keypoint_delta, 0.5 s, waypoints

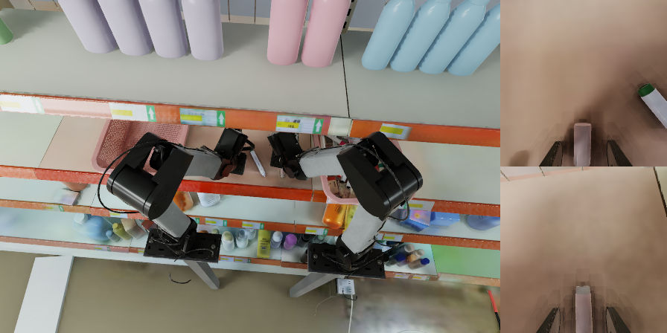R 128 822 497, 2 77 64, 99 9 -14, 40. L -44 829 479, 12 82 55, 98 1 -21, 39. Camera 844, 1 88 48, 100 -1 0

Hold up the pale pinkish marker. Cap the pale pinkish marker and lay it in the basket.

R502508493538510487460502499 L497504499464502502540502486
